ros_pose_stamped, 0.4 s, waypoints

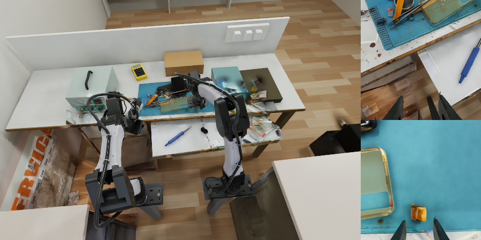R 429 -109 82, 28 -3 -96, -3 -100 2, 31. L 294 189 162, 51 -27 -82, -45 -89 1, 41. Camera -192 17 910, 55 -3 -84, -9 -100 -2
right_pose: {position: {x: 0.4292, y: -0.1086, z: 0.0816}, orientation: {x: 0.990, y: -0.013, z: 0.143, w: 0.012}}
right_gripper: {position: 0.0305}
left_pose: {position: {x: 0.2937, y: 0.1888, z: 0.1623}, orientation: {x: 0.928, y: -0.221, z: 0.291, w: 0.075}}
left_gripper: {position: 0.0410}

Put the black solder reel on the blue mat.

right_pose: {position: {x: 0.3870, y: -0.1420, z: 0.1210}, orientation: {x: 0.987, y: -0.012, z: 0.161, w: 0.004}}
right_gripper: {position: 0.0314}
left_pose: {position: {x: 0.2939, y: 0.1888, z: 0.1628}, orientation: {x: 0.928, y: -0.222, z: 0.291, w: 0.076}}
left_gripper: {position: 0.0419}
